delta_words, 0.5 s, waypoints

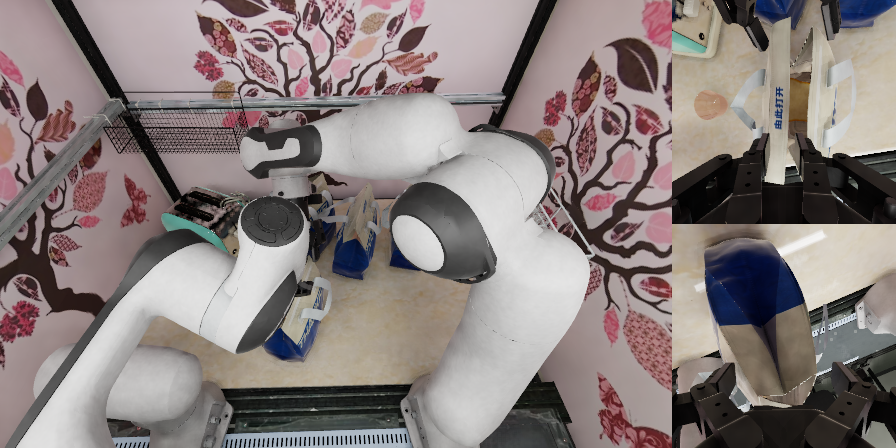R -100 626 419, 9 75 -65, 93 -30 -22, 85. L -124 559 299, -16 95 25, 96 21 -19, 24. Camera 881, -1 76 65, 100 1 0

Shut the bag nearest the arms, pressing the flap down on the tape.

R right 3 down 28 away 3 tipaway 3 ccw 1 tipleft 12 close 1 L left 2 down 4 away 9 tipnear 1 cw 2 tipleft 1 close 1
